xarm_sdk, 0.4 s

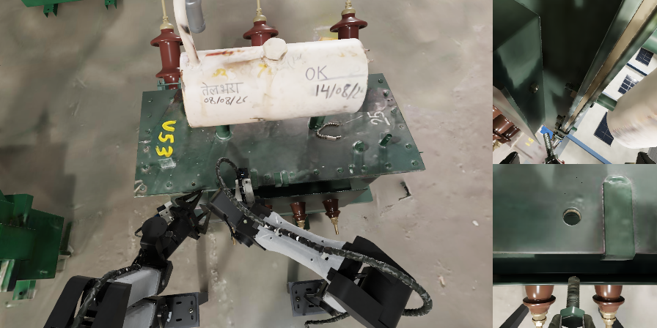R 266 -29 12, 52 -3 -86, -1 -100 3, 15. L 275 92 18, 72 -60 -35, 53 16 83, 76. Camera 58 -22 803, 38 -2 -92, -10 -100 -1
right.set_servo_cartesian([266.3, -29.0, 11.6, 177.9, -31.1, 0.6])
right.set_gripper_position(138)
left.set_servo_cartesian([274.9, 91.8, 18.1, 112.8, 25.9, 61.0])
left.set_gripper_position(692)

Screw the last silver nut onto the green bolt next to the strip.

right.set_servo_cartesian([280.4, -23.4, -1.3, 180.4, -31.9, -0.2])
right.set_gripper_position(0)
left.set_servo_cartesian([274.7, 91.8, 17.8, 112.9, 25.9, 61.1])
